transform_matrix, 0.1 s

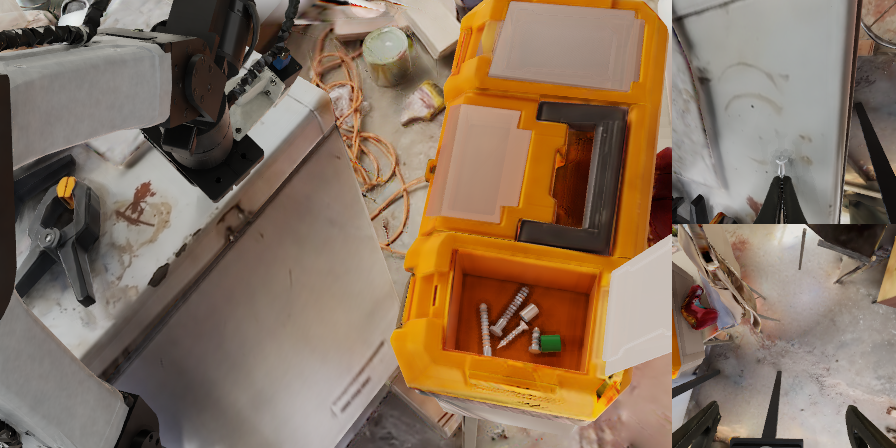R 276 -355 314, 47 -1 -88, -1 -100 0, 93. L 302 403 22, 17 32 -93, -33 -87 -36, 4. Camera 5 13 713, 35 31 -88, 40 -90 -16
right matrix: 0.881 -0.010 0.473 0.276 -0.007 -1.000 -0.009 -0.355 0.473 0.004 -0.881 0.314; gripper: 0.093
left matrix: 0.927 -0.332 0.175 0.302 -0.372 -0.872 0.318 0.403 0.047 -0.360 -0.932 0.022; gripper: 0.004

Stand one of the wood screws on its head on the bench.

right matrix: 0.881 -0.010 0.474 0.276 -0.007 -1.000 -0.009 -0.355 0.474 0.004 -0.881 0.314
left matrix: 0.902 -0.387 0.190 0.309 -0.426 -0.735 0.527 0.412 -0.065 -0.556 -0.829 0.042; gripper: 0.000
